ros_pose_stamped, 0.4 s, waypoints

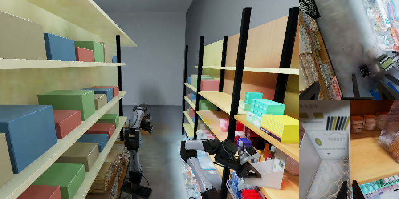R -25 -433 63, 9 -94 -33, -100 -10 0, 10. L 270 278 43, 47 1 -88, 0 -100 -1, 92. Camera -841 -213 574, 91 37 -21, 38 -93 0
right_pose: {position: {x: -0.0254, y: -0.4335, z: 0.0635}, orientation: {x: 0.603, y: -0.547, z: 0.431, w: 0.389}}
right_gripper: {position: 0.0101}
left_pose: {position: {x: 0.2700, y: 0.2778, z: 0.0427}, orientation: {x: -0.971, y: 0.001, z: -0.241, w: 0.007}}
left_gripper: {position: 0.0920}

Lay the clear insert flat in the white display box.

right_pose: {position: {x: -0.0254, y: -0.4334, z: 0.0637}, orientation: {x: 0.603, y: -0.547, z: 0.432, w: 0.389}}
right_gripper: {position: 0.0000}
left_pose: {position: {x: 0.2699, y: 0.2778, z: 0.0428}, orientation: {x: -0.971, y: 0.001, z: -0.241, w: 0.007}}
